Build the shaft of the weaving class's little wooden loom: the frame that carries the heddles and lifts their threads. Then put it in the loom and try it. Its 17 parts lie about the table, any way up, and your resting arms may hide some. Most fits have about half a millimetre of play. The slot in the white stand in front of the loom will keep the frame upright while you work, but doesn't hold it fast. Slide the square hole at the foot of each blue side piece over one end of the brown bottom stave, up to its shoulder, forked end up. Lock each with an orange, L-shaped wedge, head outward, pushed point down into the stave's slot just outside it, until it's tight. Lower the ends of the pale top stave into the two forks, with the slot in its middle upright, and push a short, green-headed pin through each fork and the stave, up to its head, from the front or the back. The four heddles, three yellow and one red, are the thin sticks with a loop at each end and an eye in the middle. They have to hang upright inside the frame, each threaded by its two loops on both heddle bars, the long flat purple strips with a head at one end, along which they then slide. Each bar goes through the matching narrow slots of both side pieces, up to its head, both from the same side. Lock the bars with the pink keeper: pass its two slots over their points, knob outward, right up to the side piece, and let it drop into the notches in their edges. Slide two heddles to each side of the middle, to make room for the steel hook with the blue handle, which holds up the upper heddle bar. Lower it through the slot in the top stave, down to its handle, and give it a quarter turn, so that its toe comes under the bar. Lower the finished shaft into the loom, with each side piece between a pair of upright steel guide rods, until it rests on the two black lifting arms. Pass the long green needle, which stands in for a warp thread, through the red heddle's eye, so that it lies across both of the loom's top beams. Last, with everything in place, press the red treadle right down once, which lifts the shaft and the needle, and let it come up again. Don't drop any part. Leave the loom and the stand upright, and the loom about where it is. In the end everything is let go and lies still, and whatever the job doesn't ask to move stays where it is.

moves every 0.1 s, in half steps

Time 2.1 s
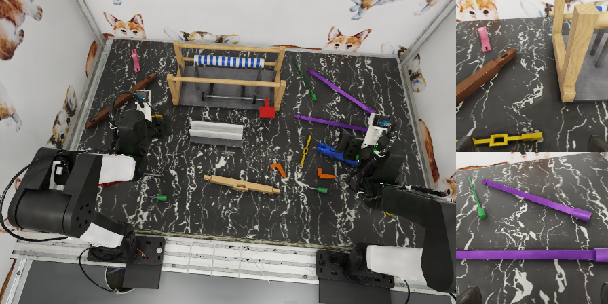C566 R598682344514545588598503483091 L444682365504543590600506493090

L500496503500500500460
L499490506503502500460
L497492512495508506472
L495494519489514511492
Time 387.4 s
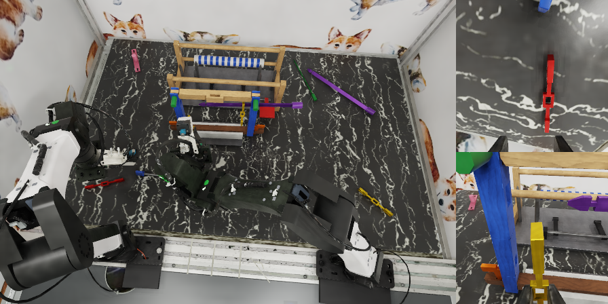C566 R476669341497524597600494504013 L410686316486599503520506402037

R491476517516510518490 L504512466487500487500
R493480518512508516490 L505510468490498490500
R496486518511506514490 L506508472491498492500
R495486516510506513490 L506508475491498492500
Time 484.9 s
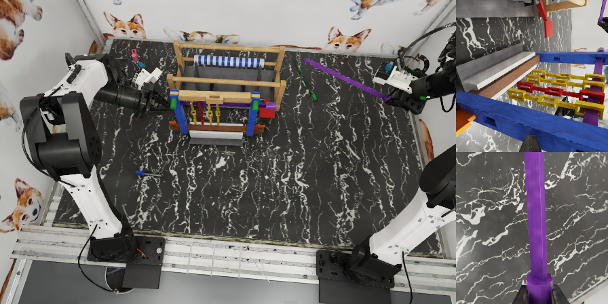C566 R614663359481591536547476585017 L463667355588547499546412487000

R457474490554456481490
R459488499557458479490
R463500508560460479490
R464504515560462479490
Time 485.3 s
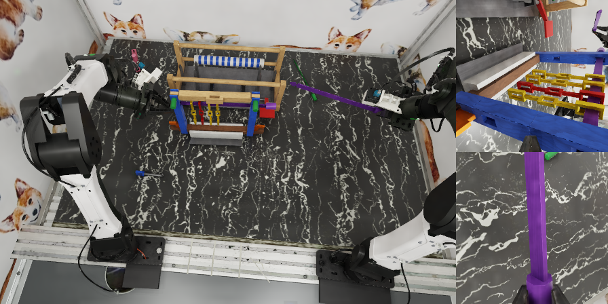C566 R608669353479586547530460587017 L463667355588547499546412487000

R464510515563462477490
R463512514563464477490
R472494516554472481490
R475480520551476481490
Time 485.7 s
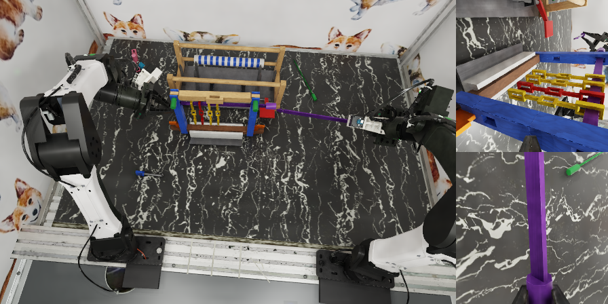C566 R602678350477579557515445582017 L463667355588547499546412487000

R476472518549480482490
R469478506543480484490
R471480502539482488490
R480472510534486489490
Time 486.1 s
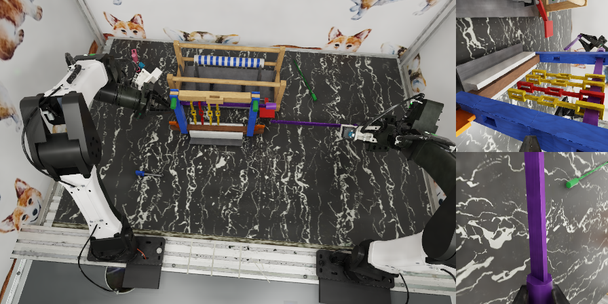C566 R599681348477573564506435576017 L463667355588547499546412487000

R484472512527492492490
R484472512522494496490
R483476508518498497490
R484482502513500497490
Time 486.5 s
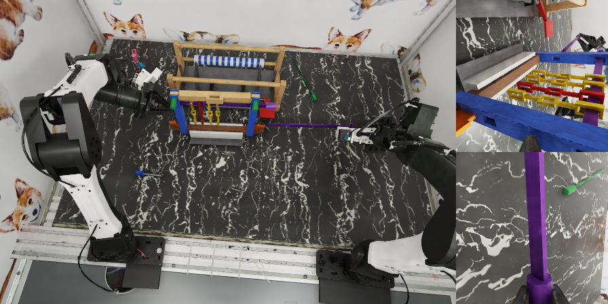C566 R596682349476571566503432574017 L463667355588547499546412487000

R486486501512502499490
R488486501509504498490
R494482502510506497490
R498478504512504499490
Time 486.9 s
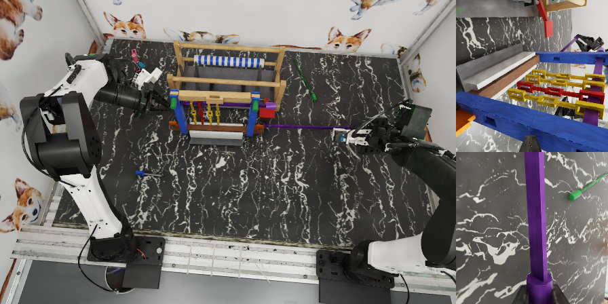C566 R594683348477572566503433574017 L463667355588547499546412487000

R501476504512504499490
R504476505513502497490
R504476505513502497490
R504476505513502497490
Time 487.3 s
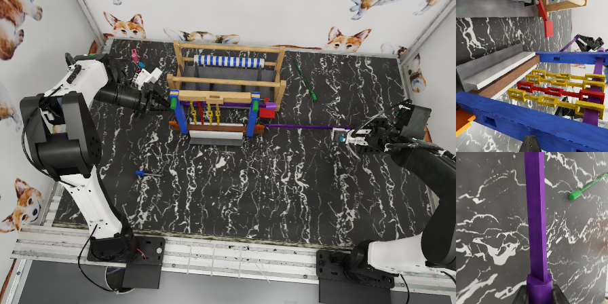C566 R594683349477572566504433574017 L463667355588547499546412487000

R502476503513502497490
R502476503512502499490
R502476503512502499490
R502476503512502499490
R502476503513502497490
R502476503513502497490
R502476503513502497490
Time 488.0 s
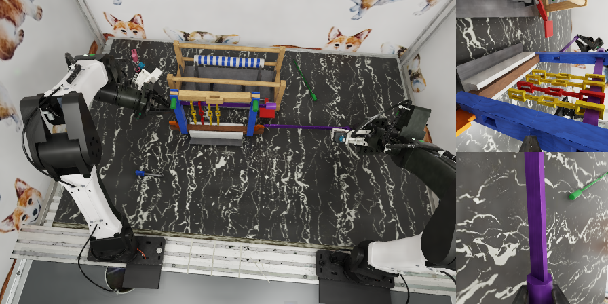C566 R594684348477572566504433574017 L463667355588547499546412487000

R502474506512502499490
R502474506513502497490
R502476506510502497490
R502482503509502498490
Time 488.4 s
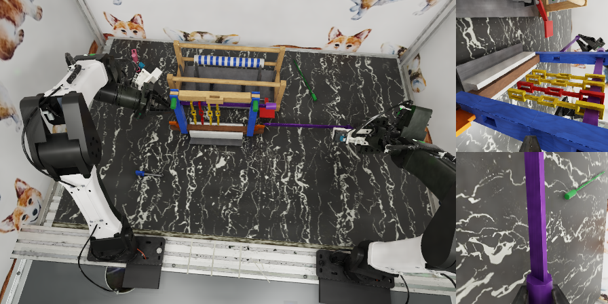C566 R594682349478570567504432573017 L463667355588547499546412487000

R501486502507502499490
R501486502507500499490
R501486502507500499490
R501484502507500499490
R500484503509500498490
R501484502507500499490
R501486502507500499490
R501484502507500499490
R500484503507500499490
R500486503507500499490
R501484502507500499490
R501484502507500499490
R500484503507500499490
R501486502507500499490
R501484502507500499490
R500486503507500499490
R500484503507500499490
R500488503506500498490
R500490503
R498488504
R496484505506500498490
R489484506507500499490
R488482507509500498490
R485480507509502498490
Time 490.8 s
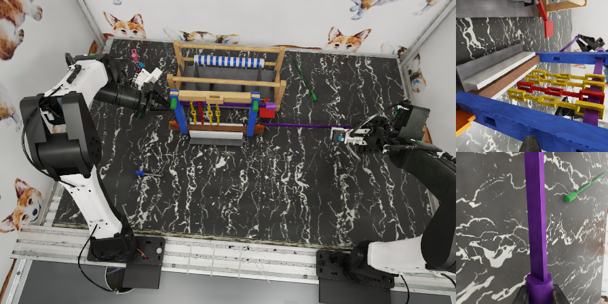C566 R593682349477571567503432573017 L463667355588547499546412487000

R485478507509502498490
R489480506509502498490
R490484503507502499490
R490488500507502499490
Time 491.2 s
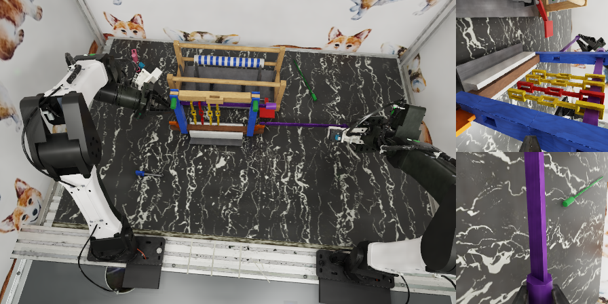C566 R591682349478570567503432573017 L463667355588547499546412487000

R490490500507502499490
R488488501507500499490
R488486504507500499490
R491484505507500499490
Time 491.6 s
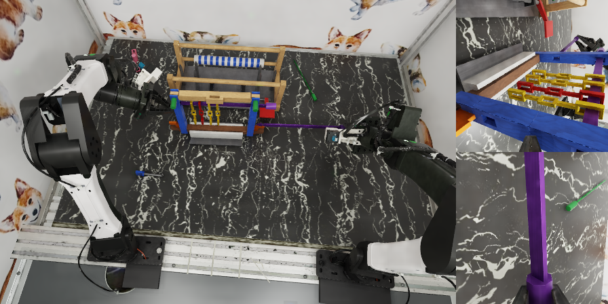C566 R589682349477571567503432573017 L463667355588547499546412487000

R495484504507500499490
R501484504509500498490
R501484504509502498490
R501484504509502498490
R501484504509500498490
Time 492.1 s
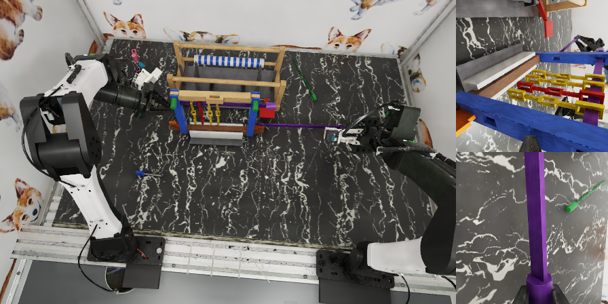C566 R589682349477571567503432573017 L463667355588547499546412487000

R500484503507500499490
R500484503507500499490
R500484503507500499490
R500484503507500499490
R500484503507500499490
R500486503507500499490
R500490503
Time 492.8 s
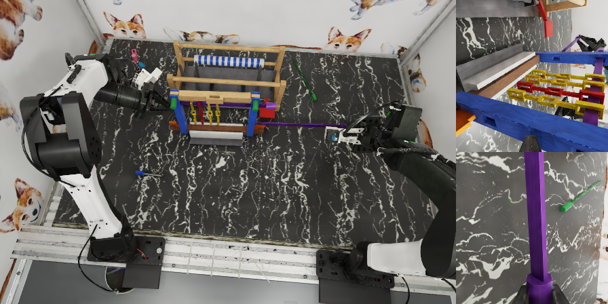C566 R589681349478569568503430572017 L463667355588547499546412487000

R500496503
hold
hold
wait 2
R497498502
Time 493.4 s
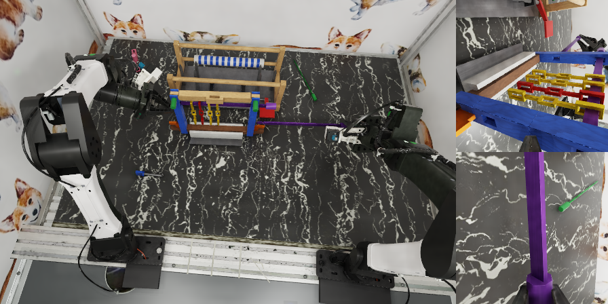C566 R589680349478569569503430571017 L463667355588547499546412487000

R495496504503502500490
R490498503
R486500501
R484500502
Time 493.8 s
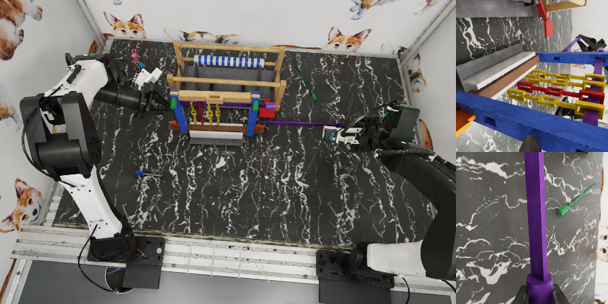C566 R587680350477568569504429571017 L463667355588547499546412487000

R484498502
R491498502
R491498502
R490498503
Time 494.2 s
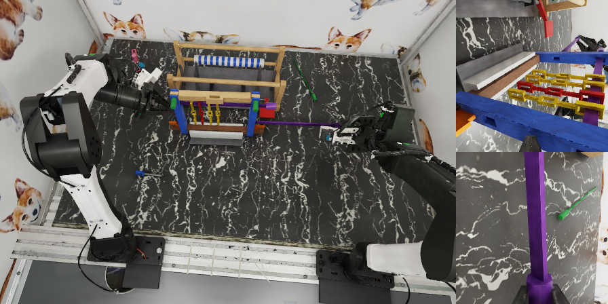C566 R585680350478568570504429571017 L463667355588547499546412487000

R490496503
R488496501
R487498503
R488498501
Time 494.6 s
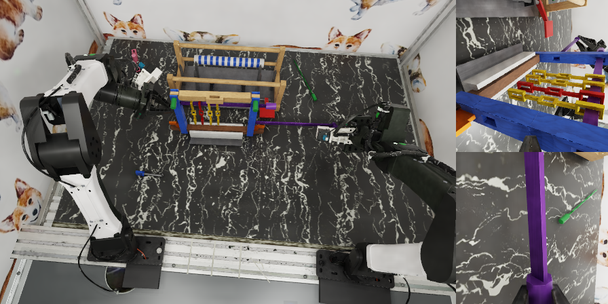C566 R583681350478568569503429571017 L463667355588547499546412487000

R488498501
R490498500500500500490
R493498501
R496498501
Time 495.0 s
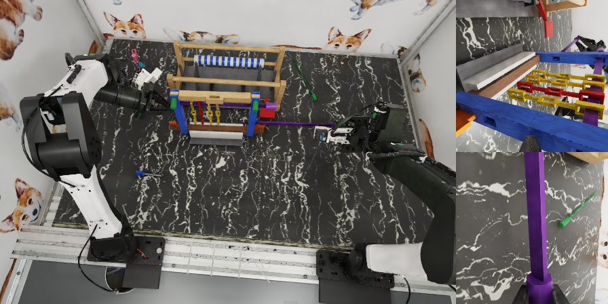C566 R581681350478568569504429571017 L463667355588547499546412487000

R496498501
R496496501
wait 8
R500500503
R501502504497500500490
R498502507
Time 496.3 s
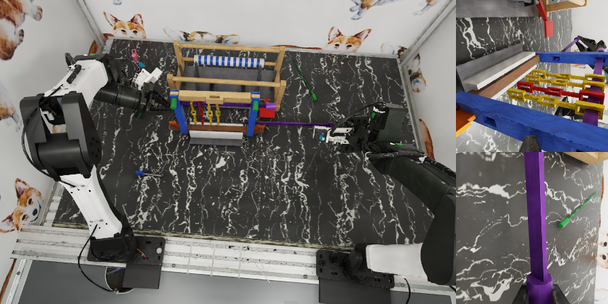C566 R581680350478568569503429571017 L463667355588547499546412487000

R493502508494500499490
R489502509
R487502510
R485506509498502501490
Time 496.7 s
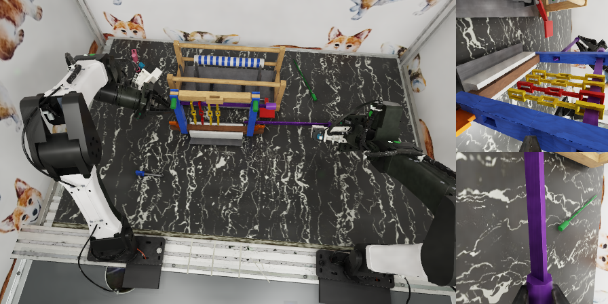C566 R579680350478569569502430571017 L463667355588547499546412487000

R485506509
R486506508
R486508508
R488510507
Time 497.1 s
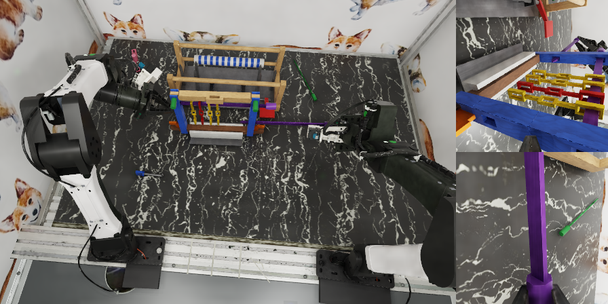C566 R576680350478570568503430572017 L463667355588547499546412487000

R488512507
R485512507
R485512507
R485512507
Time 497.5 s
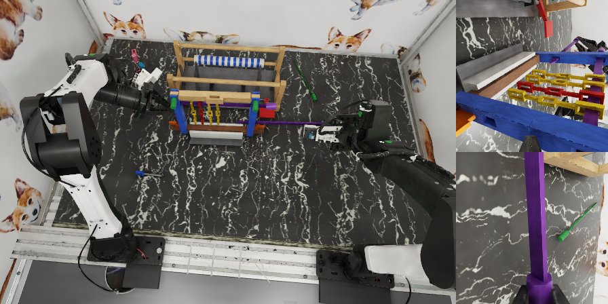C566 R574680350478569569502430571017 L463667355588547499546412487000

R486512508
R486510508
R486508511
R484508512
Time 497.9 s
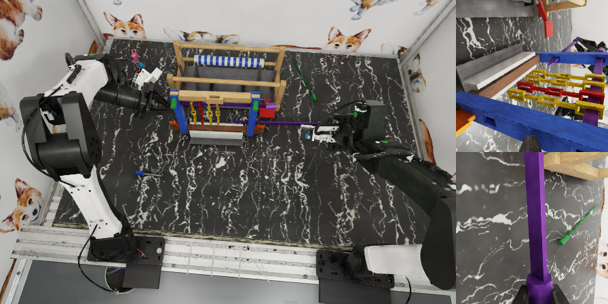C566 R572680350479570568503430572017 L463667355588547499546412487000

R483506511
R484506512
R486504511
R484504512
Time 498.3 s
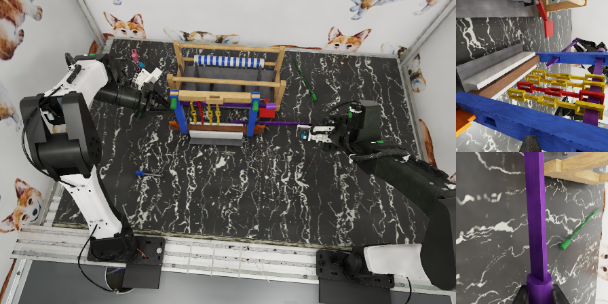C566 R569680350479570568503431572017 L463667355588547499546412487000

R484504512
R483504511
R483504511
R483504511
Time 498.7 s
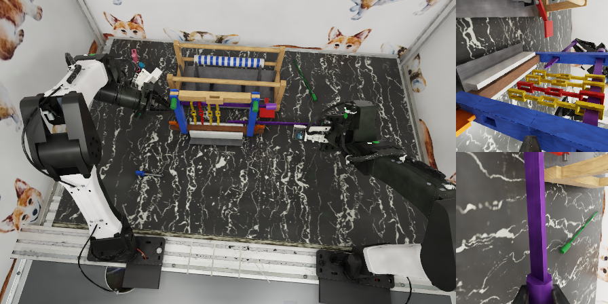C566 R567680350479570568503431572017 L463667355588547499546412487000

R483504511
R480504510
R483504511
R480504510502498503490
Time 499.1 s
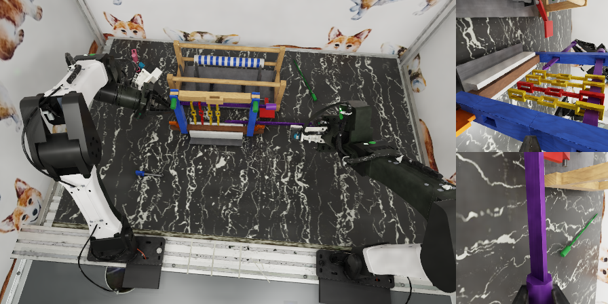C566 R565680350480570569504431572017 L463667355588547499546412487000

R479504509
R482504509
R485504509
R489504509
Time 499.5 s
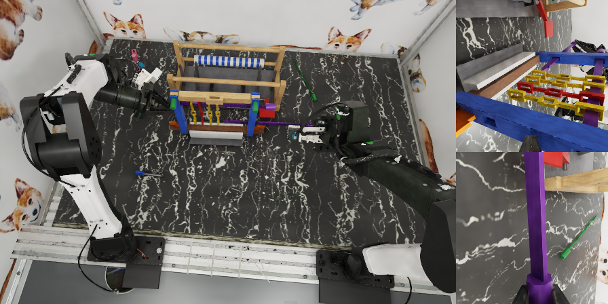C566 R563680350480570569504430572017 L463667355588547499546412487000

R490504510
R492504509
R495504506
R495502506
R495502506
R495502506
R495502506
R496502508
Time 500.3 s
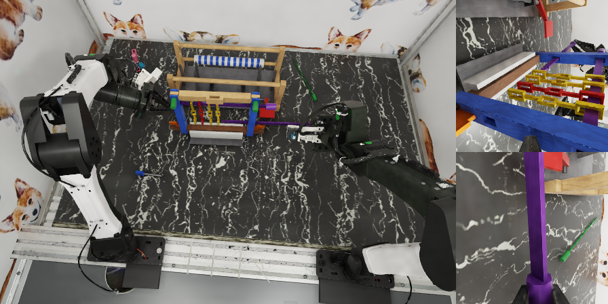C566 R563680350479569569504430571017 L463667355588547499546412487000

R496502505
R499500506
R501500504
R501500504
R501500504
R501500504
R501500504
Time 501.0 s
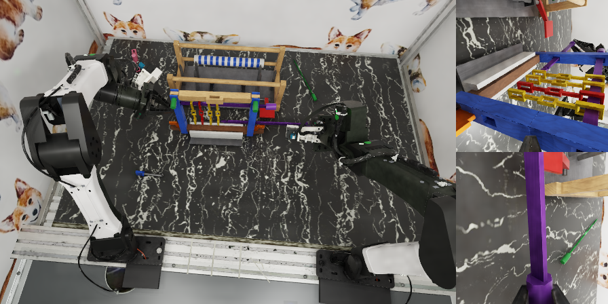C566 R562681351478569569504430571017 L463667355588547499546412487000

hold
hold
R502498503
R502498503
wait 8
R502502496499500498490
R501506494496500498490
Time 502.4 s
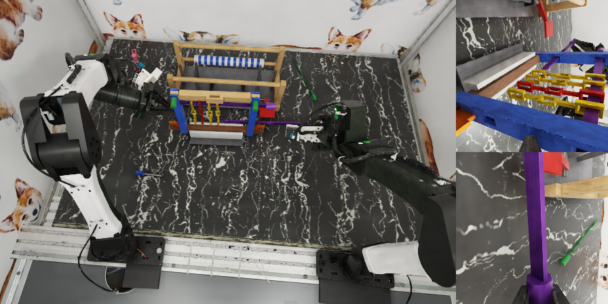C566 R562681351477569569504430571017 L463667355588547499546412487000

R499508493
R497508490493502498490
R493508491493502498490
R487506493494502499490
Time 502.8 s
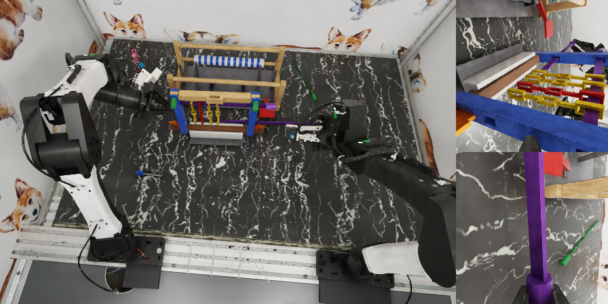C566 R561680351478570568503431572017 L463667355588547499546412487000

R486506495
R483504498497502500490
R484502499500504500490
R483502501
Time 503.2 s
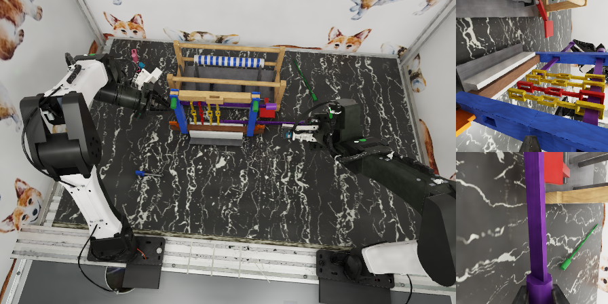C566 R559680351478570568503431572017 L463667355588547499546412487000

R483502501
R486502501
R486502501
R486500501
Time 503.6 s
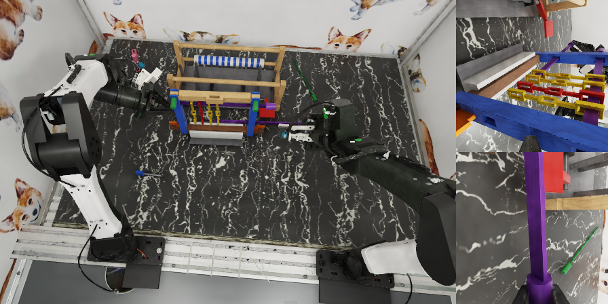C566 R556680351478570568504431572017 L463667355588547499546412487000

R487500503
R486502501
R486502501
R487502500
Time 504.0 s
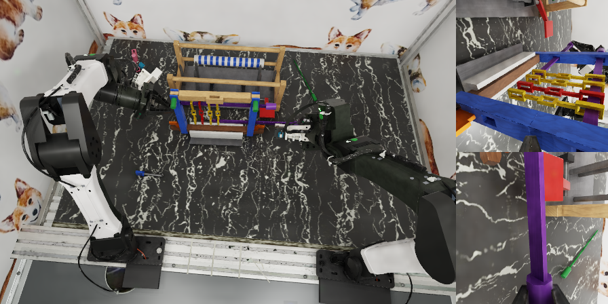C566 R554680351478570568503431572017 L463667355588547499546412487000

R486500501
R486500501
R487502503
R487502500501502502490
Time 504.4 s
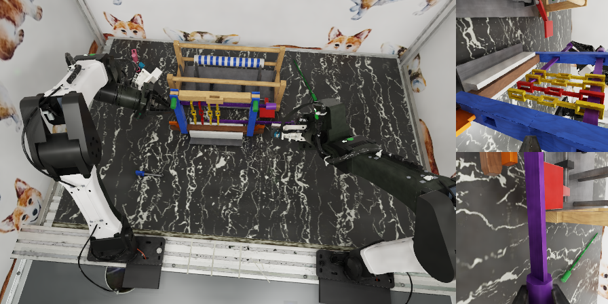C566 R552680351478570568503431572017 L463667355588547499546412487000

R487502500
R490500500
R493500501
R496500501
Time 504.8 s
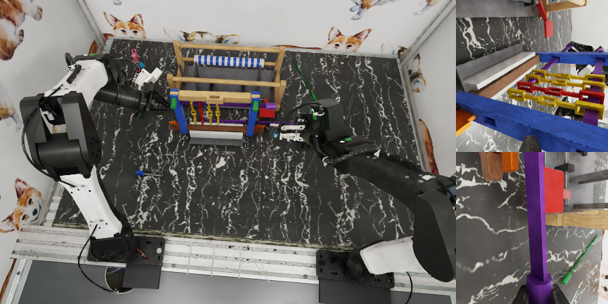C566 R551681351478570568504431572017 L463667355588547499546412487000

hold
hold
hold
hold
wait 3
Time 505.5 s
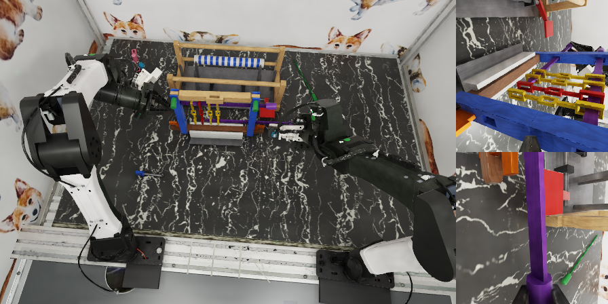C566 R550681351478570568504431572017 L463667355588547499546412487000

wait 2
R497500500500496500490
R493500498
R490498500500494500490
R487498503503492500490
R487498503503496500490
R490498503502500499490
R486500501
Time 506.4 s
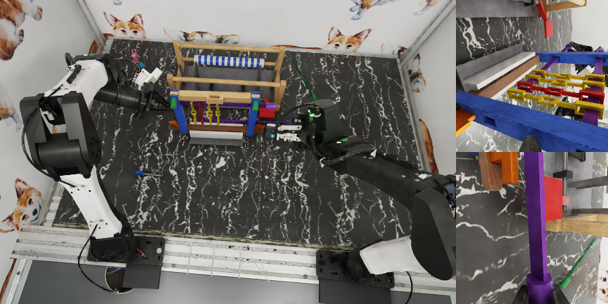C566 R548681352478569569504430571017 L463667355588547499546412487000

R484502499
R490502500
R490502500497500500490
R489504499
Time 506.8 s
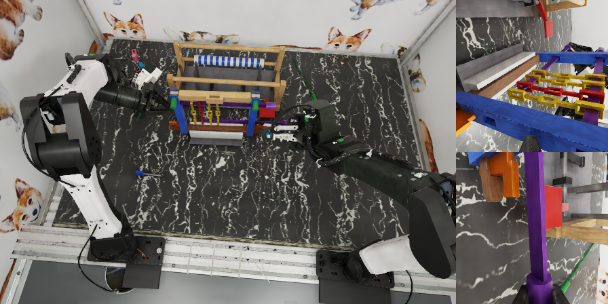C566 R546681352477569569504430571017 L463667355588547499546412487000

R489504496
R488502497
R489502499
R489502499
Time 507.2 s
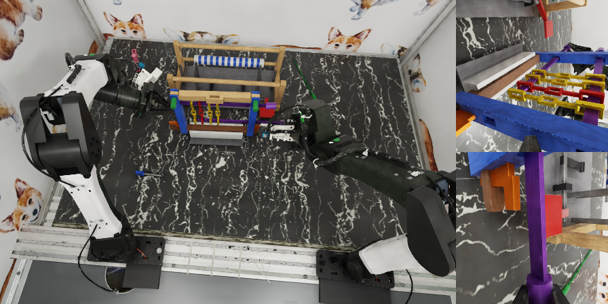C566 R544681352477569569504430571017 L463667355588547499546412487000

R488502497
R488502497
R489502499
R486502498
